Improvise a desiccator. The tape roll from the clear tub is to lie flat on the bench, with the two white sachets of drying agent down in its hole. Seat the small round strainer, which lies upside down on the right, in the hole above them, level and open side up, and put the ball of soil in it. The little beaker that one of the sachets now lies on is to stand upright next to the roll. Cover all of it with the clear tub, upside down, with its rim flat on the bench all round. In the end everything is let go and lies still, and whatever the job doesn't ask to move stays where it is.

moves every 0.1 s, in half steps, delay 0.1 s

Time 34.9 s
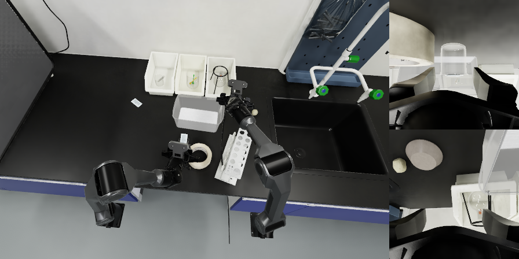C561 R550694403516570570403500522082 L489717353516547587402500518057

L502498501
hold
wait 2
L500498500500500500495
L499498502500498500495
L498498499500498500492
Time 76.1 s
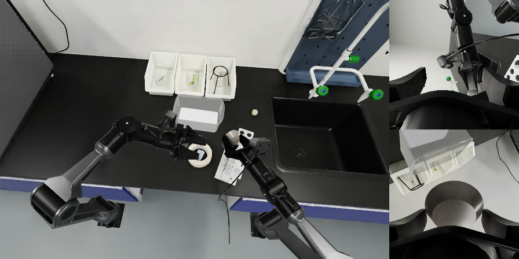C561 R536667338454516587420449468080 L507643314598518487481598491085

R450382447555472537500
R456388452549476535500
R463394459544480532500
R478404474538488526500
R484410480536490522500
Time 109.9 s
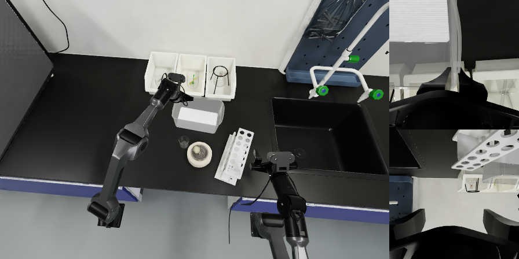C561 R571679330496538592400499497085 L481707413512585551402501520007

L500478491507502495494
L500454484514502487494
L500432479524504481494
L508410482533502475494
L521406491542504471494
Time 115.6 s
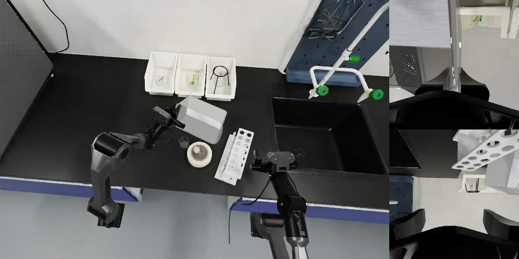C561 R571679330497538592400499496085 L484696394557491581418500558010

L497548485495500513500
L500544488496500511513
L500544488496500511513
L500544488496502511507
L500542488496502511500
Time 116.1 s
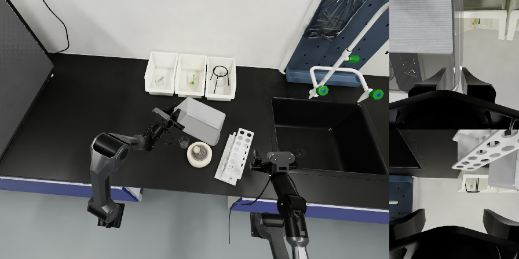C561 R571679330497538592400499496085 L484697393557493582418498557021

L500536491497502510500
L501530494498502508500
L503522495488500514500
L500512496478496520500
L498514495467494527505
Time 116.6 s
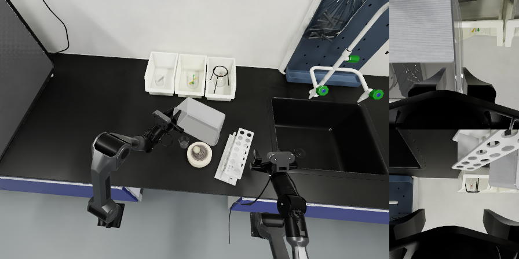C561 R571679330497538592400499496085 L483701392558498582418495557022

L495518497462492531505
L494518499459492532505
L493516501457492531500
L492516498456492530500
L490516494454492529500
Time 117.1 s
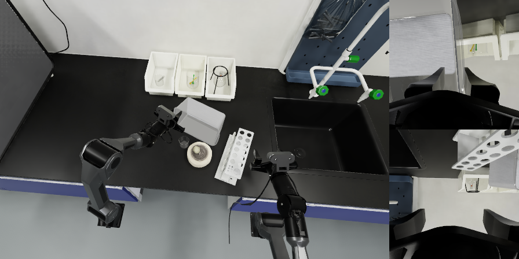C561 R571679330497538592400499496085 L483703391553526581418492556028

L489518491455492527506
L488518489453492526506
L487518486453494526505
L485516485450494527500
L487516482450496527500
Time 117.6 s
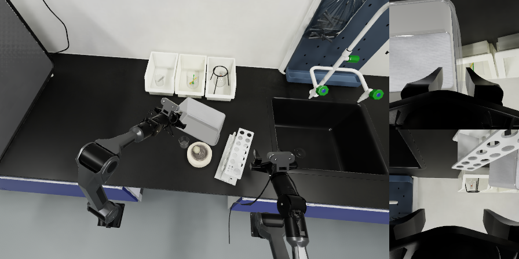C561 R571679330497538592400499496085 L482704391543554573417493555034

L487520479447496525500
L484528475445496524500
L482532471444498526500
L478532469442498525500
L477528467442500525500
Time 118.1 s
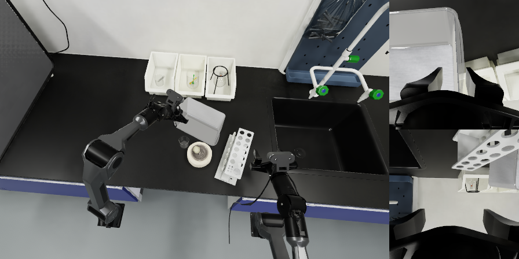C561 R571679330497538592400499496085 L483704391533577554417497556035

L476522468455498519500
L476516468469498515500
L478514469478498511500
L478512469482498508500
L477512471482498508500
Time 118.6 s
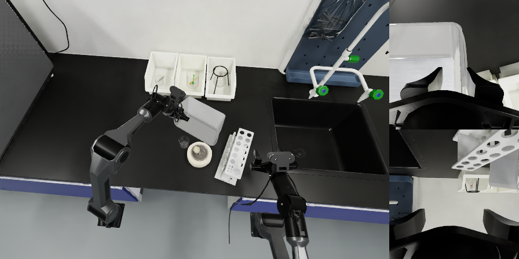C561 R571679330497538592400499496085 L483706391529585544417499556035

L479510472482498508500
L481510473484498507500
L485508478487500507500
L489508482490500506500
L492504486494500503500
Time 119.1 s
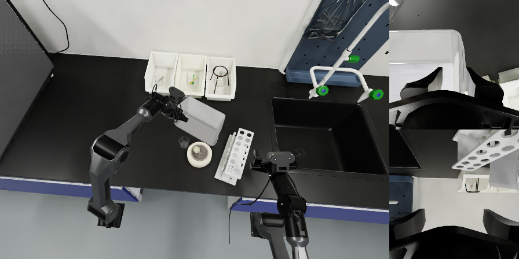C561 R571679330497538592400499496085 L481706388527588540417500556035

L495502493
L497500496
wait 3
L499494511500508500495
L497488526500518500495
L497488526500516500492
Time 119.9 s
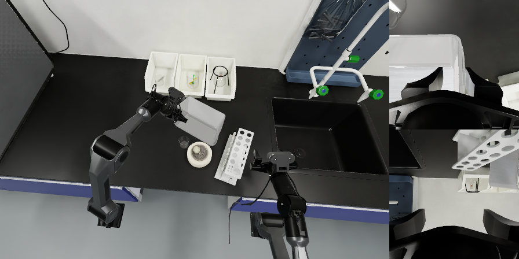C561 R571679330497538592400499496085 L480706388527589538418501557032

L499496518499510502495
L503506506497504501492
L505508503497502501492
L505506503500502500492
L505506503500500500492
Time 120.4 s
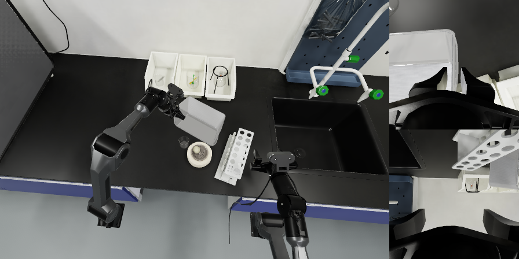C561 R571679330497538592400499496085 L479705390529589536421501561019

L505504503500500500493
L503502502500500500494
L503500502501500498495
L502498501501500498495
L502498501500500500495
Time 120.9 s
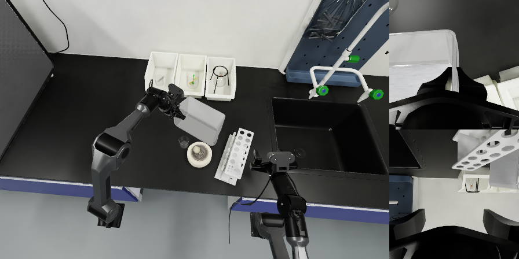C561 R571679330497538592400499496085 L480705391529589536421501561007

L500500500500500500495
L500498500500500500495
L500498500500500500506
L500498484513500493500
L499498469524500486500
L500500459534498480500
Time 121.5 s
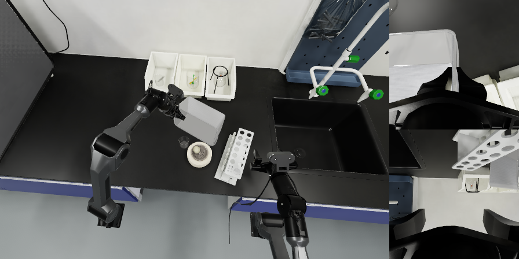C561 R571679330497538592400499496085 L479705390530587538421500561006

L505500455539498479500
L507502451541498480500
L509504448543500480500
L508508449543500480500
L506512453544502479500
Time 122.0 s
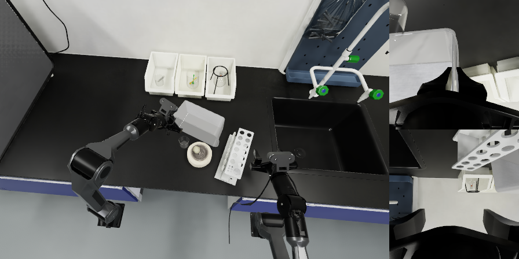C561 R571679330497538592400500496085 L478705380539570560418497557006

L506514457542504478500
L505516459542506478500
L505516459539508479500
L501514457538508478500
L497518460534506480500
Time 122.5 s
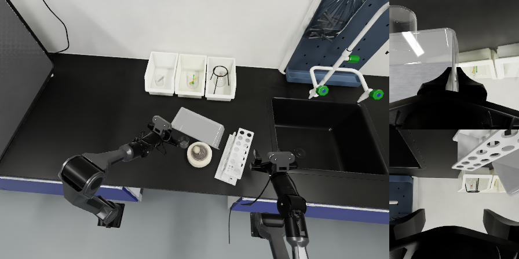C561 R571679330497538592400500496085 L477707371548544576417494556006

L498520467531506481500
L502516480524504486500
L503516483518502489500
L502518485513502493500
L500518484512502495500
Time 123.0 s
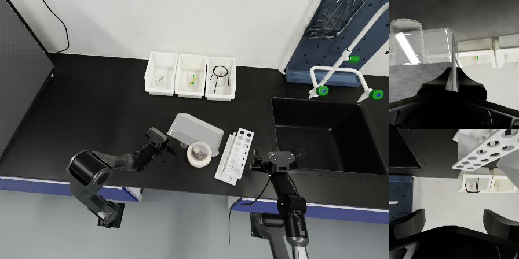C561 R571679330497538592400500496085 L475710366552527581417492556006

L498520483509502496500
L498522483509502496500
L496522482508502498500
L497522485506502497500
L498520487
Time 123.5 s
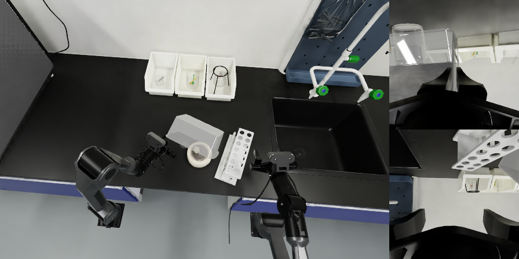C561 R571679330497538592400500496085 L474711364553519583417492555006

L500518488
L500518491
L500518491
L500516491
L500516491
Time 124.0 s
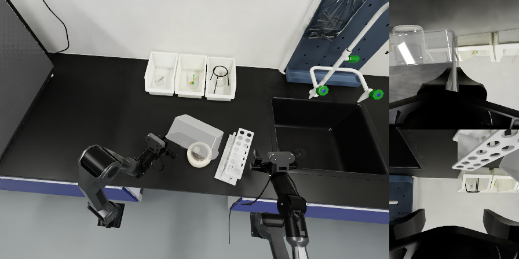C561 R571679330497538592400500496085 L474711364553518583417491555006

L502516492
L501514494
L501512494
L501510494
L502508497
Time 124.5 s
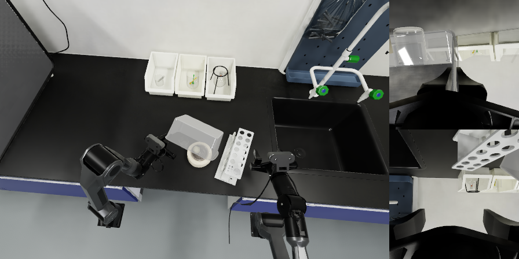C561 R571679330497538592400500496085 L474712363553517583417491555006

L502506497
L501506498
L501504498
L501504498
L501504498
L501504498
L501504498
L501506498
L501504498
L501504498
L501504498
L506504497
L512504495
L516504493
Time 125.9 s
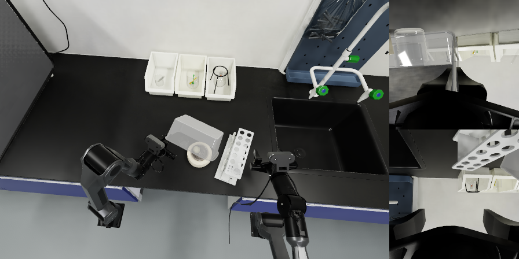C561 R571679330497538592400500496085 L474712363553517583417491555006

L512504495
L508504498
L504504500
L503504502
L503502502
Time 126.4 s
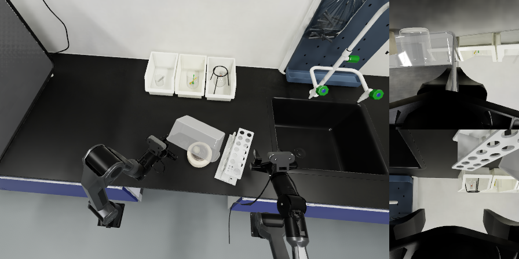C561 R571679330497538592400500496085 L476712362553517583417492555006

L503504502
L502504501
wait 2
L502502501499500502514
L500502500499500502510
L498490503504500500505
L498460512514498492500
L498456515517498491500
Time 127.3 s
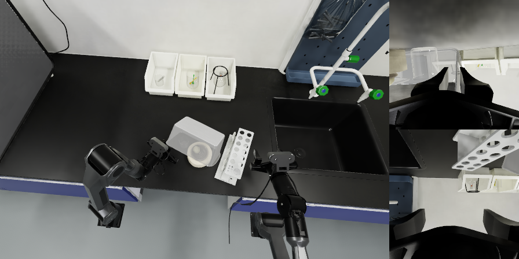C561 R571679330497538592400500496085 L476719360553527580418492557017

L499460513516498493500
L496466500509494491505
L492472489501492489505
L488480480495490488507
L486492472490488490505
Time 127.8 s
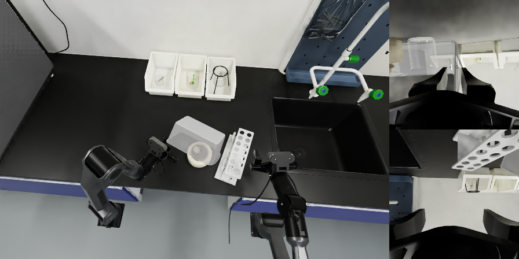C561 R571679330497538592400500496085 L476715360553523582417493555022

L493504471488490493531
L499514472488492498530
L506520476488494500540
L511522476490496501534
L510524478490498501521
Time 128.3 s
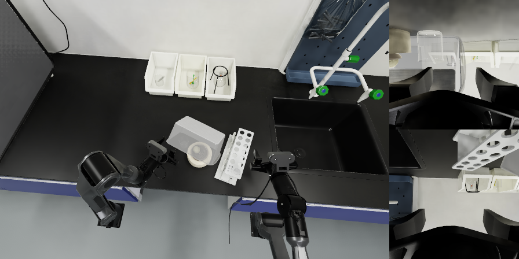C561 R571679330497538592400500496085 L476713355550523584414498551072

L507528479491498504506
L504528484491498504500
L499532486490498506500
L493534487490500506500
L491538488489500508500
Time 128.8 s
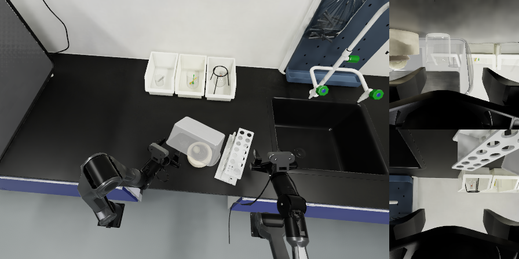C561 R571679330497538592400500496085 L478714352549524584414500551085

L492540486489500508500
L495534488490500506500
L496528491491500504500
L497524494493500505500
L497522494493500505500
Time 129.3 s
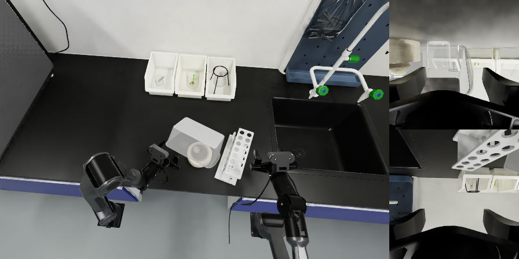C561 R571679330497538592400500496085 L477717351549527583414499551085

L497522494493500505500
L497522494493500505500
L497520494494500503500
L497514496
L498506499
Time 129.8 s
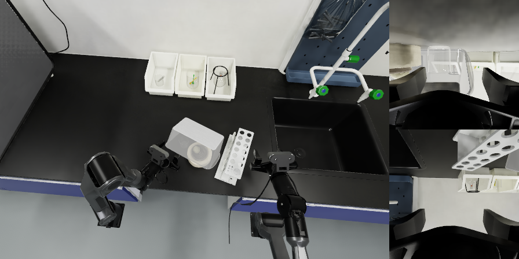C561 R571679330497538592400500496085 L477719350548530582414499551085

hold
hold
hold
hold
L499508497497500501500
L497518494496500503500
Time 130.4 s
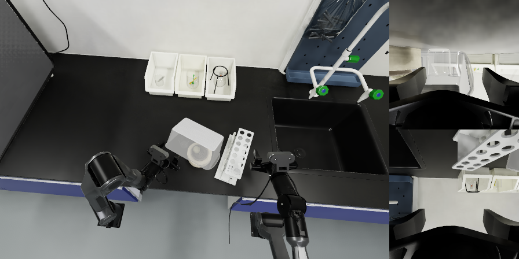C561 R571679330497538592400500496085 L477720350548531582414499551085

L495526493494500503500
L494528490493500505500
L494526490494500503500
L497526489494500503500
L497518494
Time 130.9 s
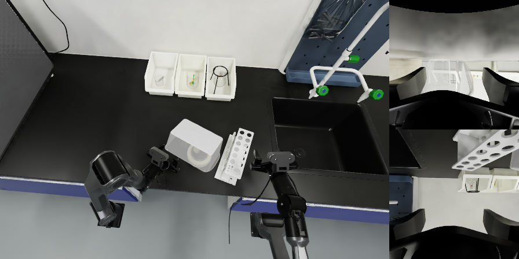C561 R571679330497538592400500496085 L475725349547536581414499551085

L499506497
L495500493
L492500486500500500500
L489500482
L487498482499498502500
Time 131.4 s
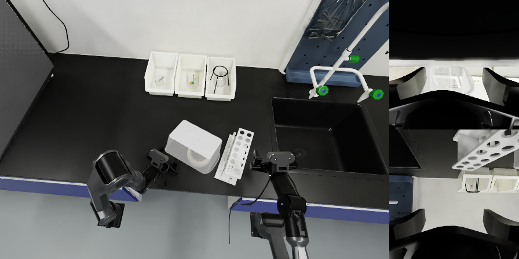C561 R571679330497538592400500496085 L475727346547539579414499551085

L486496483
L486496483
L486498488499498502500
L488498489
L487498486497500501500
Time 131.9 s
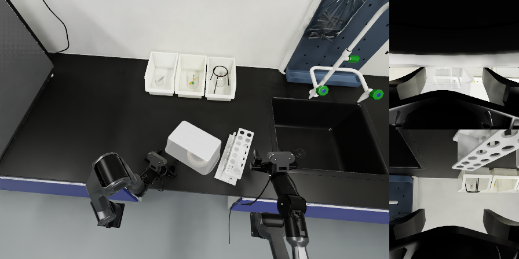C561 R571679330497538592400500496085 L473727343546540579414499551085

L487498486
L490500490
L494502494
L495500497
L494500499
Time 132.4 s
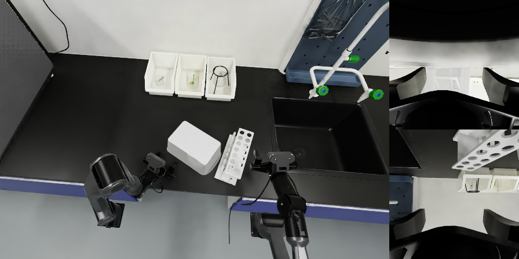C561 R571679330497538592400500496085 L472727341547541578414500551085

L494500499
L496500500
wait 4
L491482488496498507500
L484462475493498512500
L473450471488498505500
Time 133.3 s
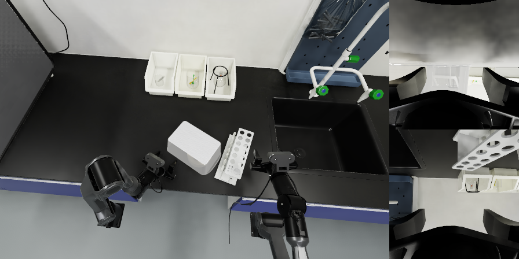C561 R571679330497538592400500496085 L471724341546541579414500550085

L464448471482500495500
L449448481481496480500
L439448491484494475500
L433448497492492477500
L432446499501492482500
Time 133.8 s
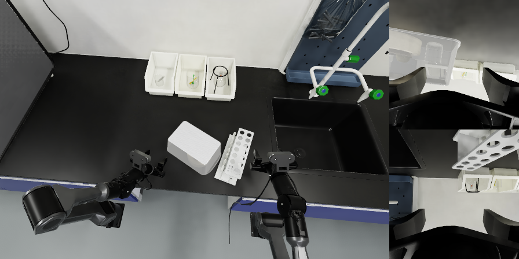C561 R571679330497538592400500496085 L460711337546542578411515544085

L433444501506490494500
L431446505510488503500
L430448507509486517500
L428444510511484522500
L429440513513482530500
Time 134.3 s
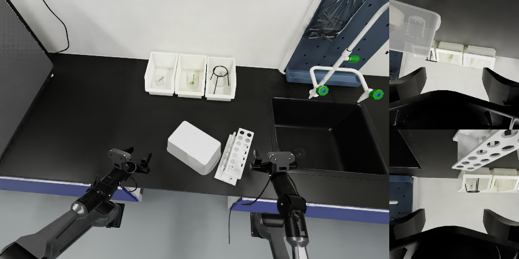C561 R571679330497538592400500496085 L445698337539534586408517535085

L428438515513478535500
L454460513508486527500
L477480512503492520500
L494494510499496511500
L500498509497498505500
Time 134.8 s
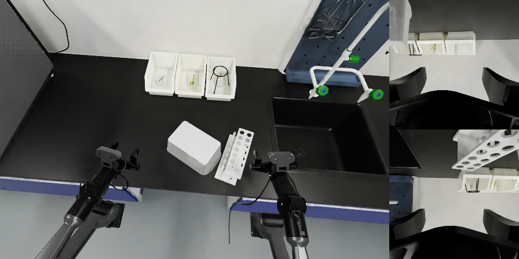C561 R571679330497538592400500496085 L435689338526531591404501527085

L501496510
L501496510
L502498508
L503504506
L503506504
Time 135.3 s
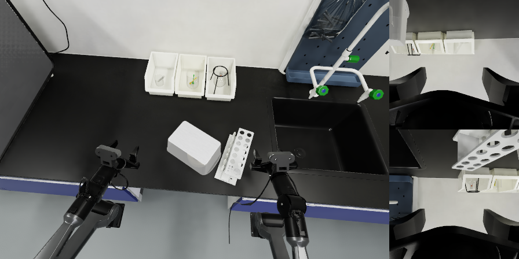C561 R571679330497538592400500496085 L434688339525532591404500527085

L502504501
hold
hold
hold
hold
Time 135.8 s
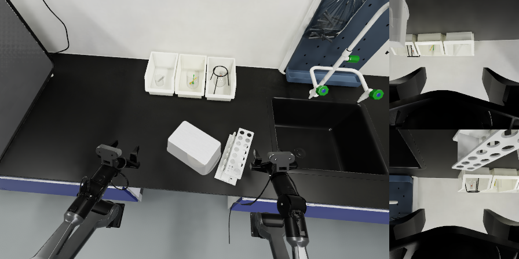C561 R571679330497538592400500496085 L435689339525532591404500527085

hold
hold
hold
hold
hold
